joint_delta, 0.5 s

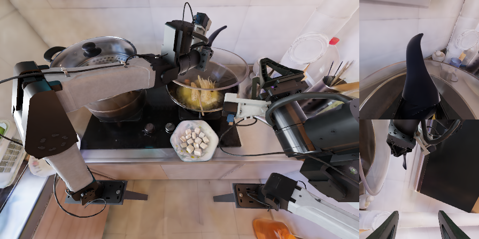R joints 47 32 32 10 36 -110, 242 -196 361, 97 19 14, -18 21 96, 61. L joints -44 111 92 5 -6 -6, 444 -94 293, 76 -60 -24, -60 -79 8, 40. Camera -25 -9 569, 53 2 -85, 2 -100 -1

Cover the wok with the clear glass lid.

R500500500500500498499 L489510350693481543460
